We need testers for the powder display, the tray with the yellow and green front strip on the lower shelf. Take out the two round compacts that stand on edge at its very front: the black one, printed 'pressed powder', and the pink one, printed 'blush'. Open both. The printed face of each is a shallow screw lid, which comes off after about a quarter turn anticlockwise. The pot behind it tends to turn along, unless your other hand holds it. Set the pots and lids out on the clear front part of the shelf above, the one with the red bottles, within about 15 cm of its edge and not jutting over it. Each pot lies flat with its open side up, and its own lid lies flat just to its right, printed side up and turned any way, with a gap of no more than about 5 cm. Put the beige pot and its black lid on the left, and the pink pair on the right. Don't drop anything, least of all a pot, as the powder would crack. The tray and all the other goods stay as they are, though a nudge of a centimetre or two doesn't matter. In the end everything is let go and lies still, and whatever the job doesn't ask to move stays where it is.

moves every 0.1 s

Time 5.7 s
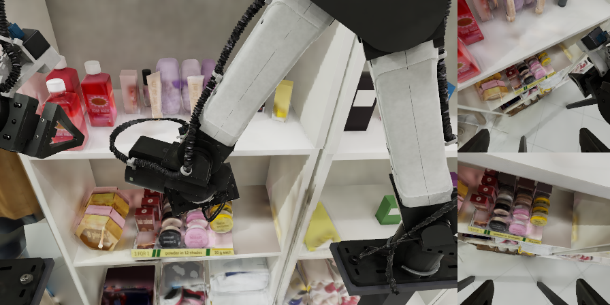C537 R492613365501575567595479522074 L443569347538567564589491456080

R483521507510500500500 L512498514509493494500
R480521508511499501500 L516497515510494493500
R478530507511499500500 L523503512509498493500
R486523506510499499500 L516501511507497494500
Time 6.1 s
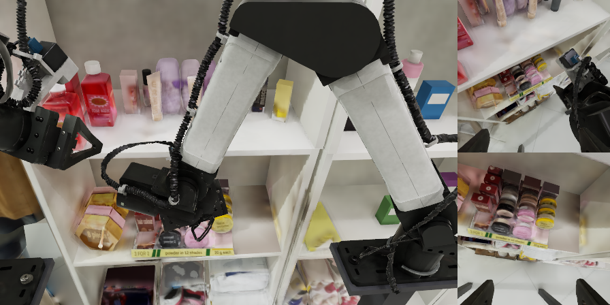C537 R488622366500572570595478522074 L448572348540563566589491455080

R486522506510499498500 L507494512506494494500
R483523507511498498500 L503489511506494494500
R479532507511498498500 L502491509505495495500
R488524505510498497500 L502493507504497496500
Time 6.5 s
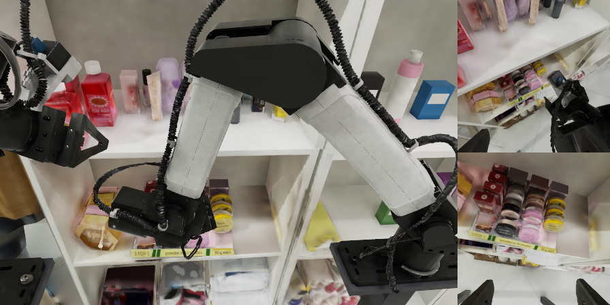C537 R483632366499569573595477522074 L449572349540561569590490457080

R490524505510498496500 L501495506503497497500
R487525505511498496500 L501496504503498498500
R482533506511497496500 L500497503
R491525504510498495500
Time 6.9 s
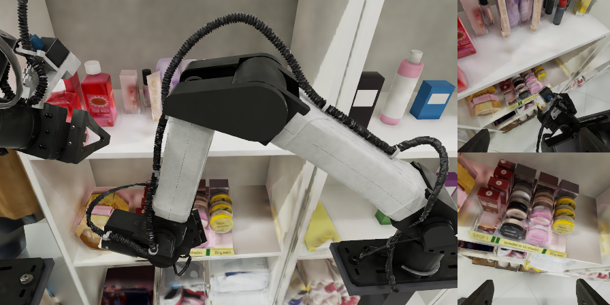C537 R477644367499565576594475523074 L450571351540558571590489459080

R493525504510498494500
R490526505511498494500
R485534505511497494500
R495526503509498494500
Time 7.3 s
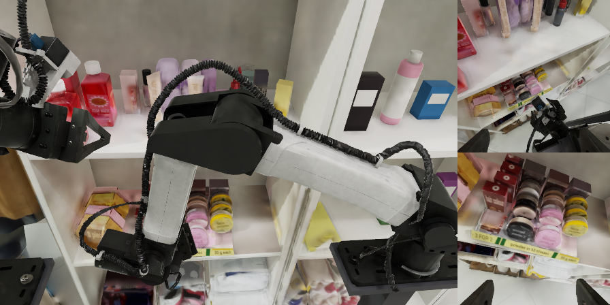C537 R472655367498562579593472524074 L450571351540557572590489459080

R499526507509498493500
R496527512510498494500
R492532515510498495500
R499526513509499494500
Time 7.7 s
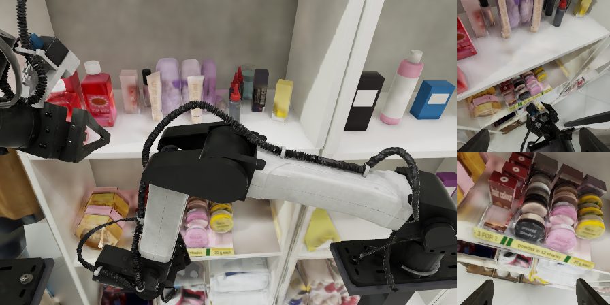C537 R469663368497559581592471525074 L450571351540557572590489459080

R504519515507499494500
R505513520507500495500
R504511522507501496500
R506512521506501496500
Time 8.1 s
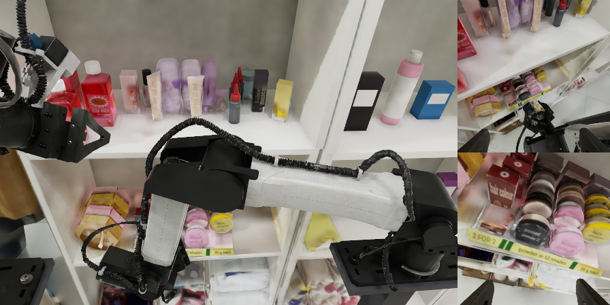C537 R468670372497558582592469525074 L450571351540557572590489459080

R507511516506500495500
R507509513506500495500
R506508512505500496500
R506508512505501496500
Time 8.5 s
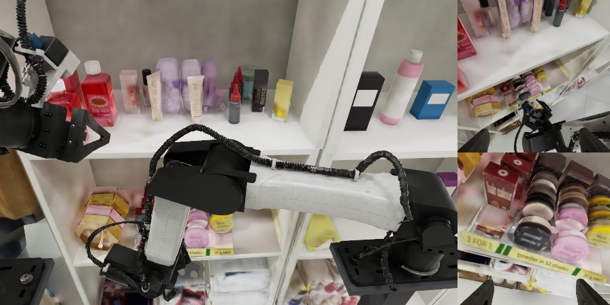C537 R468672375497557582591468526074 L450571351540557572590489459080

R507508512505501496500
R507509512505501497500
R509507509505501496500
R509505507504501496500
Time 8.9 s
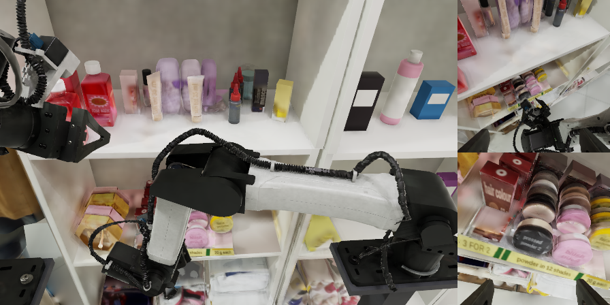C537 R467674377497557582591468526074 L450571351540557572590489459080

R508503505504501496500
R507502505504501497500
R507502505504501497500
R507502505504501497500
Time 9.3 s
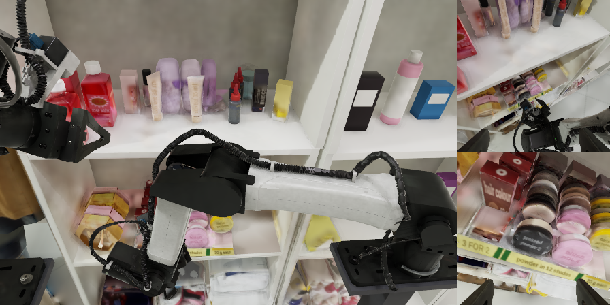C537 R468674377497556583591467526074 L450571351540557572590489459080

R507502504504501497500
R506501503503501497500
R503500502
R501499501
